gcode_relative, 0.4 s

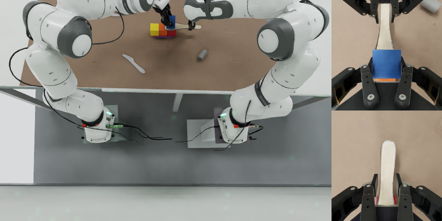R 509 -133 78, 0 0 -100, -100 -2 0, 35. L 507 -19 120, -2 -46 -89, -100 2 1, 51. Camera -216 12 1028, 22 -1 -97, 1 -100 1

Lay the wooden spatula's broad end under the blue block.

T1 G91 G1 X0.0 Y0.0 Z0.0 A0.0 B0.0 C0.0 S0.0
T2 G91 G1 X0.4 Y0.2 Z-7.9 A-0.1 B0.0 C0.3 S10.3
